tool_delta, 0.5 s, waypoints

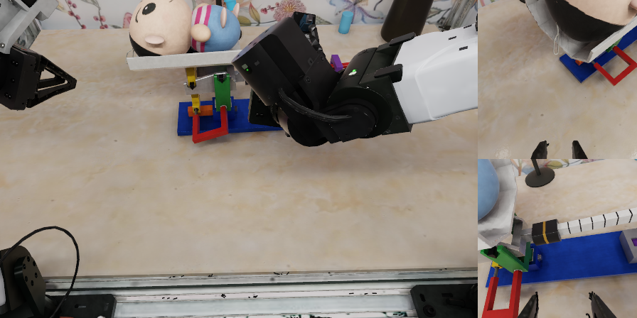R 56 338 408, -11 52 85, 98 18 2, 43. L -250 282 375, 41 66 63, 84 1 -55, 21. Camera 481, 0 77 63, 100 1 0

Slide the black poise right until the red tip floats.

R500496539490530484499 L500500500500500500501
